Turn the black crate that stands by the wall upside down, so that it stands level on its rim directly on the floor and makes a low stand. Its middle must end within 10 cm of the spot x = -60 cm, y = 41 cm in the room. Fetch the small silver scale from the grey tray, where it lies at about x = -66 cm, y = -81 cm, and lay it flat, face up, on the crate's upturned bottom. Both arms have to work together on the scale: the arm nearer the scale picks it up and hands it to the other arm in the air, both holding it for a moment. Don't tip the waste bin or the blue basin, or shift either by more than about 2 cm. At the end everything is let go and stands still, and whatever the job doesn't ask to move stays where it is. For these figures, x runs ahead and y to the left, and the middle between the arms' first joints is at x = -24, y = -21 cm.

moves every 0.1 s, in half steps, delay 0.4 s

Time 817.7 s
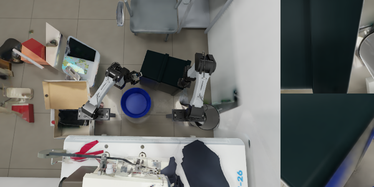C581 R500824343576556532533510406066 L591816320509599494595490472000

R502496504
hold
hold
hold
R492500502486506500500 L490506500502504506500
R484500504472512498500 L480510498504510512500
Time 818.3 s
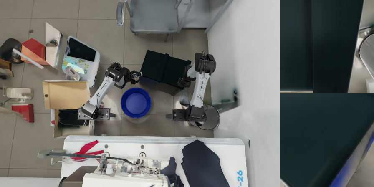C581 R501823344576556533533510406066 L591816321509599494595490471000

R484500512480510496500 L480514498504508512500
R494496520496508492500 L486518490500506508500
R506514514502508494500 L492520484496504506500
R508534508500506498500 L494522480496502504500
R506552502 L496524476494502502500
R494574484492502502500 L496526468492502502500
R486576466488502504500 L496526466492502502500
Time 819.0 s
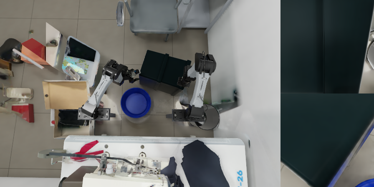C581 R497823346577559524530500405066 L589817323504600498595495468000

R484572466488502504500 L496528464492500502500
R488562476490502504500 L496530462490500500500
R490558480492500504500 L498530460490500500500
R488556476492500504500 L498530462490500500500
R488558472492500504500 L498530464490500502500
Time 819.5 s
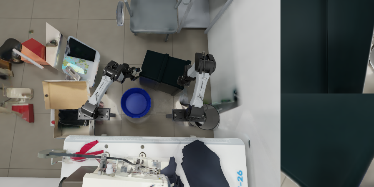C581 R500826351579556524528502404066 L589817325504600501594497467000

R486560474492500504500 L498530464492502502500
R486554474492498506500 L498528464492500500500
R486548476492498506500 L498528462490502500500
R486548476494498506500 L498530458490502500500
R486546476494498506500 L498532460490502500500
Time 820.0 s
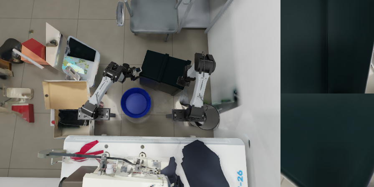C581 R501830352580556524527501404066 L589818325504600501594497467000

R486544476494498506500 L498534460490500500500
R486542476494498506500 L498530462490500502500
R486542476494498506500 L498530462490500502500
R486542476494498506500 L498530462490500500500
R486542476494498506500 L498530462490500500500
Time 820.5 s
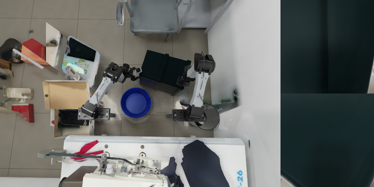C581 R501832352580556523527501404066 L589819325504600501594497467000

R486536478494498506500 L498530462490500500500
R490524484 L498530462490500502500
R496510494 L498530462490500502500
L498530462490500500500
L498530462490500500500
L498530462490500500500
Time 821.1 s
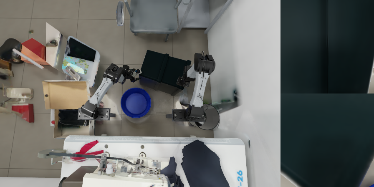C581 R499836349579558522528499404066 L589819325504600501594497467000

L498530462490500502500
L498530462490500502500
L498530462490500500500
L498530462490500500500
L498530462490500500500
L500500500500500500500
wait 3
R502498502 L500498496492500500500
R504498504 L500494492486500500500
R508496506 L500494486490500500500
R510494508 L500494482
R508496506 L500496478
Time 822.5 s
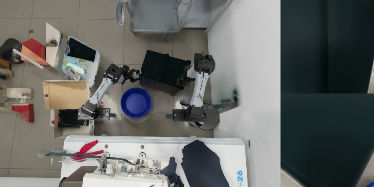C581 R499837349578558522528499404066 L589819325504600501594497467000

R506496506 L500498470
R506496506 L500500470
R506496506 L500500468
R506496506 L502500474
R506496506 L502502476
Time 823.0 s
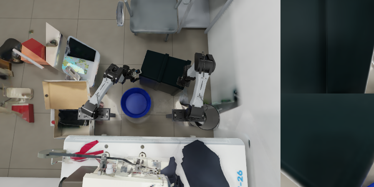C581 R499837350578558522528499404066 L588818323503600497594496467000

R506496504 L502504480
R504496504502498498495 L504504480
R504496504500498498495 L502506478
R504496504500498498495 L502510476
R504498502500498500495 L502512476
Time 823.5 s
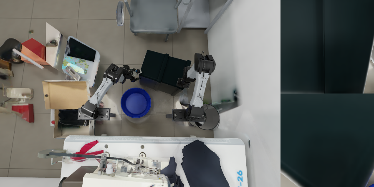C581 R500837350578558522528499404066 L588818321503600497594496467000

R504498502500500500495 L502512472494500500500
R504498500500500500495 L502514470492500500500
R502498500502500498495 L500514470492500500500
R502498500500500500495 L500514470492500500500
R500500498500500500495 L502514470492500500500
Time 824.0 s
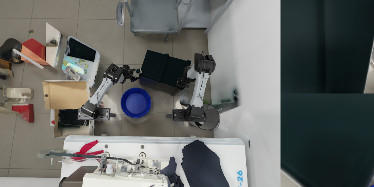C581 R500837351578558523529499404057 L588818322503600499594496467000

R500500500500500500495 L502514470492500500500
R500500502500500500495 L500514470492500500500
R498500504502498500495 L498512472494500500500
R498498506502498502495 L500508480
R498500506502498502495 L500508480
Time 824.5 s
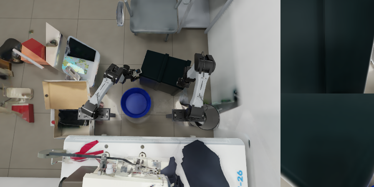C581 R500837350578558523528499404050 L588818322503600499594496467000

R498498504502498500495 L500508480
R500498504502498500508 L500508480
R500498504 L500508480
R500498504 L500506480
R500498504 L500508480
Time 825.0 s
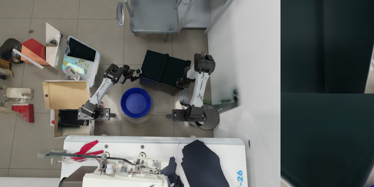C581 R500837350579558522528498404045 L588819321503600498594496467000

R500498504 L500508482
R500498504 L500506484
R500498504 L500506484
R500498504 L500506484
R500500504 L500506484
R500498504 L500506484
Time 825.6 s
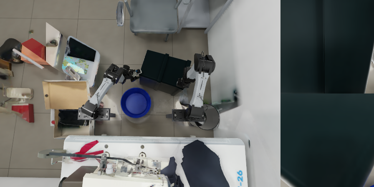C581 R500837350579558522528498404044 L588819321503600498594496467000

R500498504 L500506484
R500500504 L500506486
R500498504 L500506486
R500498504 L500506484
L500506484
L500506486
L500506486
L500510490
L500512496
R500498504 L500512492
L500514494
L502516494
L502518492
L502522492
L502524492
L502524490
L502526490
L502528490
L502528490
L502528490
L502526490
L502528490
L502528490
L502526490
L502526490
L502528490
L502528490
L502528490
L502526490
L502526490
L502528490
L502526490
L502526490
L502526490
L502526490
R510488502502504496500 L504528490498500498500
R522478502504508492500 L506530492
R542456502508516484500 L506530490
R562434502512524478500 L506532490
R500500500500500500500 L500500500500500500500
R500500500500500500500 L500500500
L494496506
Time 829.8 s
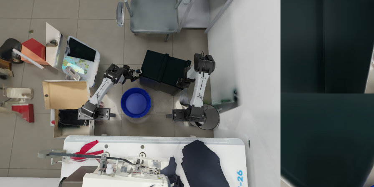C581 R500837350579557523528499404044 L588819320503600498594496467000

R504496498 L494496504
R506496496 L496496502
R506496496 L498496504
R504496496 L500498502
R506496496 L504500502496502498500
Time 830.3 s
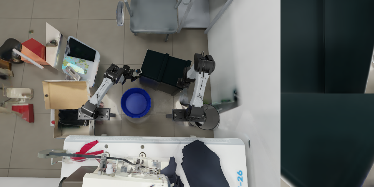C581 R500836351578557524529501404043 L588819321503600498594496467000

R504496496 L504502500
R504496496 L504504502
R504498498 L504504500
R504498496 L504506500
R504498498 L504508498
R504498498 L504510496
R504498498 L502508496
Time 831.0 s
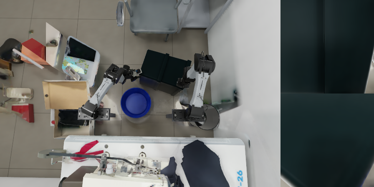C581 R500836351578557524529501404043 L588819321503600497594496467000

R504498498 L502508496
R504498498 L502508496
R504498498 L502508496
R502498498 L502508496
R504498498 L502508496
R504498498 L504508496
R502498498 L504508496
R502498498 L502508496
R502498498 L502508496
R502498498 L502508496
R502498498 L502508496
L502508496
R502498498 L502508496
R502498498 L502508496
R514486498502506494500 L502510496
R528474498504510490500 L500510496
R548450500508518482500 L500514496
R566430500512526476500 L502518494
R572424502514528474500 L502518496
R586406503518534470500 L500518502
R500500500500500500500 L500500500500500500500
R500500500 L500500500
R504496500 L498492502
R506496500 L498492502
R506496500502502498519 L498486502
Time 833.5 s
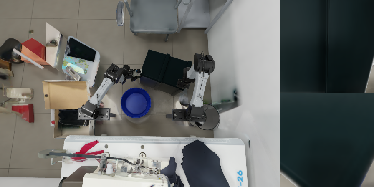C581 R502835350581554522527500404043 L589820319505600495594494467000

R506494500502502498519 L498482504
R502500498500500500509 L500480508
R496506494 L500476510
R496506494 L500478512
R496506492 L502478516
R498504492 L502480520
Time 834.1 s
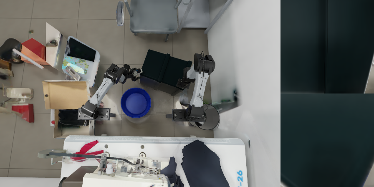C581 R503833351582553522526501403061 L589820319505600495594494467000

R498504492 L502480520
R498504492 L502480522
R498504492 L502480522
R498502490 L502480524506500498500
R500502490 L504484528508500498500
R500502490 L504488522506500498500
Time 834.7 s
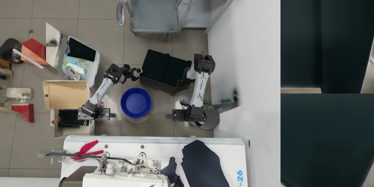C581 R503834352581553523527501404061 L588819317504600493594494467000

R500502492 L502496510
R500502492
R500502494
R500502496
R500502496
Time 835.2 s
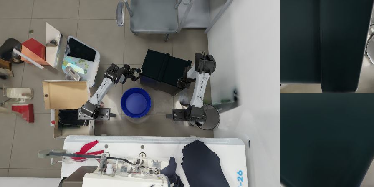C581 R502834352581553524527501404062 L589817319505600495594494467000

hold
hold
R500502496
hold
hold
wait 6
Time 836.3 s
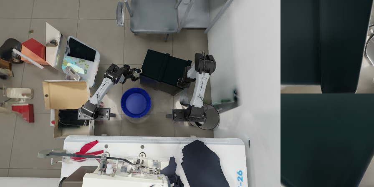C581 R502834351581553523527501404062 L589817320505600495594494467000

R498506500498498506505 L500504500502500504500
R494510500494494512505 L500508502504502506500
R494514504496494512500 L500512500
R494512516504494508500 L498514498
R494510522508494506500 L498516496
R494510524508494506500 L498518490
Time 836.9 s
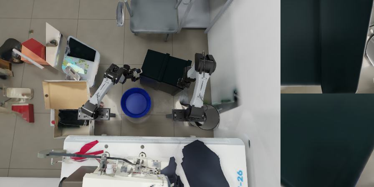C581 R502834350581554522526499404064 L589817320505600495594494467000

R494508526510494506495 L498520486
R494508526510494506495 L496522484
R494508524510494504495 L496524478496500504500
R494506522510494504495 L496526476496500504500
R494506520510494504495 L496526476496500506500
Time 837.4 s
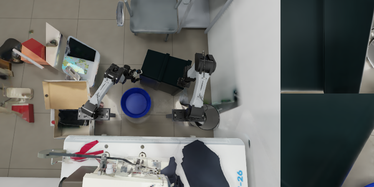C581 R502836348580557518526494404065 L589817322505600498594494467000

R496506518508494504495 L496524476496500506500
R496506516508496502495 L496524478496500506500
R496506512506496502495 L496522478496500504500
R496504508504496502495 L496522478496500504500
R496502506502496502495 L496520478496500504500
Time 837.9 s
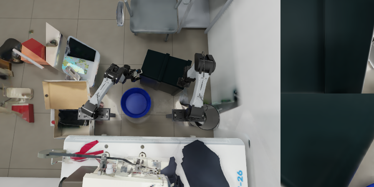C581 R501836349579558519527496404056 L589818322505600498594494467000

R496502504500498502495 L496518478496500504500
R496502502500498502495 L496518478496500506500
R496502500500498500495 L496518478496500506500
R498502498498500500495 L496516480
R498502496498500500495 L498514482
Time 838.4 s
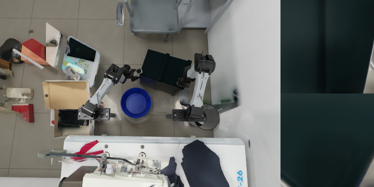C581 R501837351578558522528499404047 L589819322505600498594495467000

R498502498498500500495 L498514482
R498502498498500500495 L496514482
R498500498498500500508 L496514482
L498514482
L498514482
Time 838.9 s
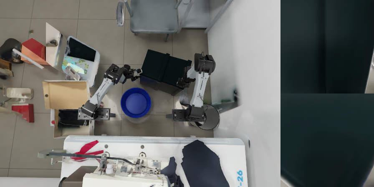C581 R501837351578558523528500404043 L589819321504600498594495467000

L496514482
L498514482
L498514482
L496514482
R512488500502504496500 L494514486496500506500
R524476500504510492500 L492514488496500508500
R544454502508516484500 L490514492498498510500
R562432502514524478500 L486514496500498512500
R568426502514526476500 L484514498500498512500
R586404501518534470500 L484514498500498512500
R606380499522540462500 L484514498500498512500
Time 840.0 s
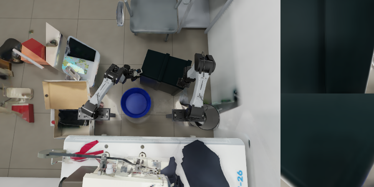C581 R501837351578558523528500404042 L589819321504600498594495467000

R604382499522540462500 L484514498500498512500
R602384501520540464500 L484514498500498512500
R594392503518536468500 L486512494500498510500
R598384507520536468500 L488510496500496508500
R598386507520536468500 L488510494500498506500
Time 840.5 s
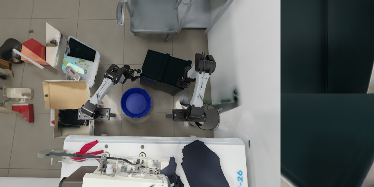C581 R502836351579557523527500404041 L589819322502600498594497466000

R598386507520536468500 L490510494
R598386507520536468500 L490510494
R598386507520536468500 L490510494
R598386507520536468500 L490510494
R598386507520536468500 L490510494
